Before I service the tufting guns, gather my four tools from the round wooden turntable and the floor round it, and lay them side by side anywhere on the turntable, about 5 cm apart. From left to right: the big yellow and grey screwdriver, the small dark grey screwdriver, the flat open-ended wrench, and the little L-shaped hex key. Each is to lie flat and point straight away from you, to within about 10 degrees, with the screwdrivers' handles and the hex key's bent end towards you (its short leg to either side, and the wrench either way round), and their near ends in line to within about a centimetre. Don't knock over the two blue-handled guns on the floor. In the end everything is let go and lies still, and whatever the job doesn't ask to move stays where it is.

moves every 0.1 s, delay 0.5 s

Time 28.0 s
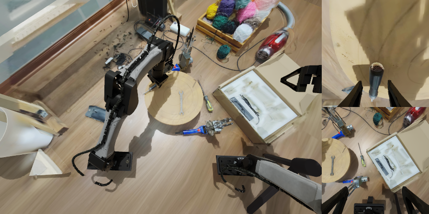C572 R603584299501587549600500498093 L491655334490599489570499429045

L499505498
L499505498
L499504498
L499504499
L499504499
L499504499
L500504499
L500504499
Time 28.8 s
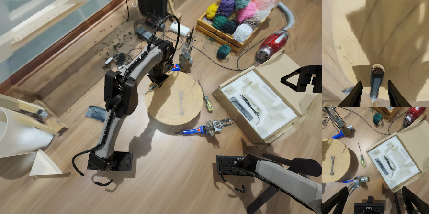C572 R603584299501587549600500498093 L491656335490599490570500429045

L500504499
L500504499
L500504499
L500504499
L500504499
L500504499
L500504499
L500504499
L500504499
L500503499
L500503499
L500502499
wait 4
L500500500499500500460
L500500500499500501460
L500500499499500500475
L499500498500500500480
L499500498500500500481
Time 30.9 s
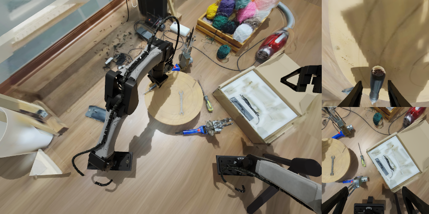C572 R604584299501587549600500498093 L491657334490599489570499429045

L499500498500500500481
L501493497499503500490
L503485496499507500490
L506482492498514500490
L507483490498521500490
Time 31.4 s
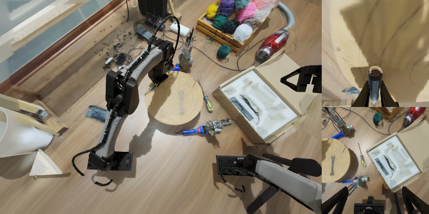C572 R604584299501587549600500498093 L491657335489599489570499429020

L508489484496525501490
L510490481496529501490
L511490481497530500490
L510489482497530500490
L509484484499530500490
L511479487501530498490
L511478486501530498490
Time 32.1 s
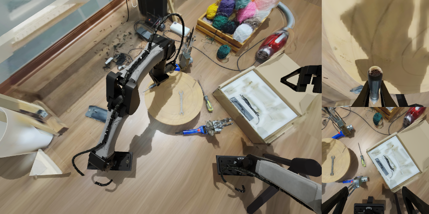C572 R604584299501587549600500498093 L493653333488599488557497418020

L512479487501530498490
L512481488501530498490
L511482487501530498490
L511483487501530498490
L512482487502530498490
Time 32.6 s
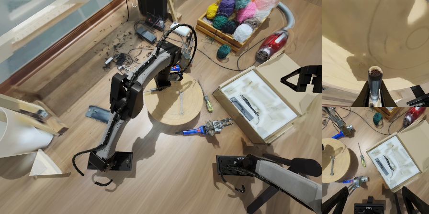C572 R604584299501587549600500498093 L496654326482597485525490404020

L513482488502530498490
L512483488502531498490
L512484488502531499490
L511485487502530499490
L512485488502530499490
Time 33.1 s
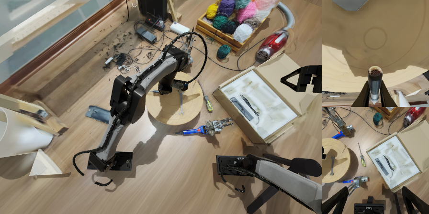C572 R604584299501587549600500498093 L499653320478597488491486401020

L512485488502530499490
L512484488502530499490
L512485488502530499490
L512486487502530499490
L512486488502530499490
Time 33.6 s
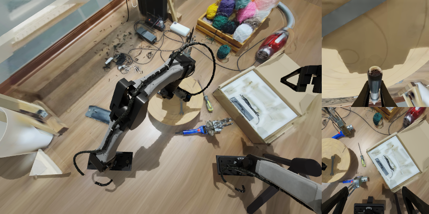C572 R604584299501587549600500498093 L503652314474596494457483411020

L511487488502530499490
L512487488502530499490
L511489488503530499490
L512489488503530499490
L512491489503530499490
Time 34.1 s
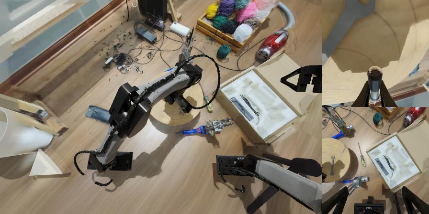C572 R604584299501587549600500498093 L506652308471596502429480432019

L512492491503529499490
L509492494503522498490
L507493497504516498490
L505494500504511497490
L504495501504509497490
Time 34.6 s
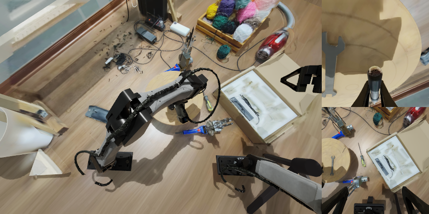C572 R604584299501587549600500498093 L509653303472595510410477462019

L503496500503508497490
L504496500503508497490
L504495499503507497490
L503495499503505498490
L503495499503503498490
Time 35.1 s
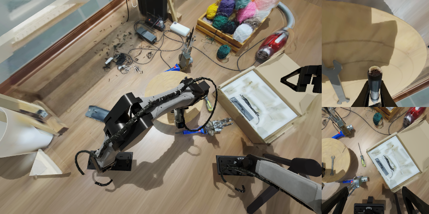C572 R604584299501587549600500498093 L511655300474595516404476482019

L503495499502502498490
L502495499502502498490
L503495499502502498490
L502495499502502498490
L502495499502501498490
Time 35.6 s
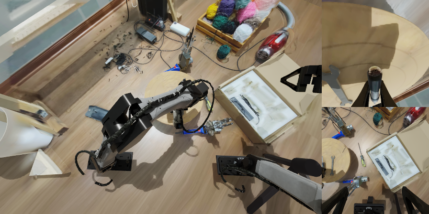C572 R604584299501587549600500498093 L511656301475595518403477488019

L502495498502501498490
L502495498502501498490
L502495499502501498490
L502495499502501498490
L502495498502501498490
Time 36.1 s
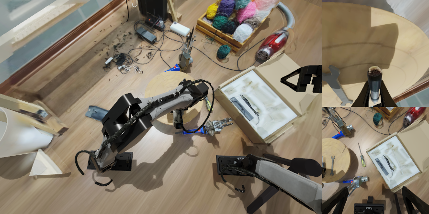C572 R604584299501587549600500498093 L511656301476595518403477489019

L502495498502501498490
L502495498502501498490
L502495498502501498490
L502495499502501498490
L502495499
L502495499
L502495499
L502495499
L502496499
L501496499
L500496499
L499497499
L499497499
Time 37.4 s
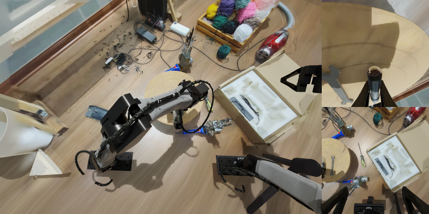C572 R604584299501587549600500498093 L511656301476595520403478489019

L499497499
L501497497
L503497495500502500490
L504497494
L502497495
L500497498
L499497500
L498497500
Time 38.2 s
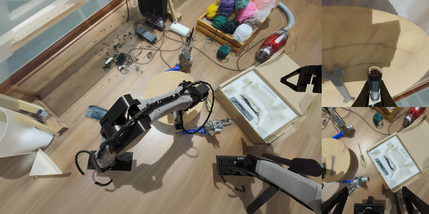C572 R604584299501587549600500498093 L512656300477595521403479490019

L498497500
L498497500
L499497500
L499497501
L499497501
L499497500
L499497500
L499497500
L499497500
L499497501
L499497500
L499498500
L498498500
L498498500
L498498500
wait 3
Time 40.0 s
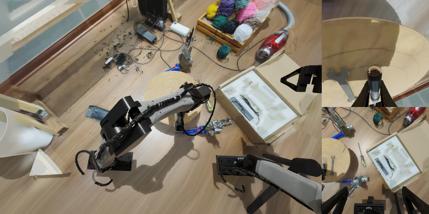C572 R604584299501587549600500498093 L513655299478595521402479492019

hold
hold
hold
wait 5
R500500500500500500460 L501500501500500500517
R500500500500500500460 L501500501500500500517
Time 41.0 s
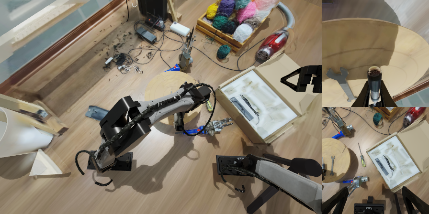C572 R604584299501587549600500498093 L513655298478595521403479492019

R500500500500500500464 L501500501500500500515
R500500500500500500484
R500500500500500500492
L502500501
hold
hold
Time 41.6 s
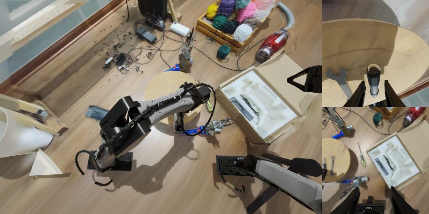C572 R604584299501587549600500498051 L513655298477595521403479492035

R493506504498492500500 L502490497
R486513508497485500500 L504478494500498500500
R482517511495480500500 L492470495499492498500
R479519513495477500500 L479468494497486497500
R480516512496479500500 L470472493496484498500
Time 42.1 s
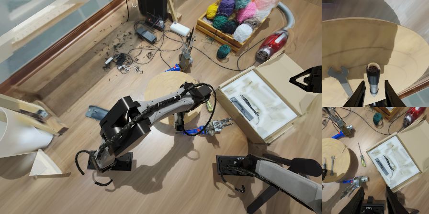C572 R604584299501587549600500498039 L513655299478595521403479492035

R480515511497479500500 L462479495495482498500
R480514510497479500500 L455489495494481498500
R480514510497479500500 L454495494493481498500
R480515510497479500500 L455496496494481496500
R479515510497479500500 L458495498495481495500
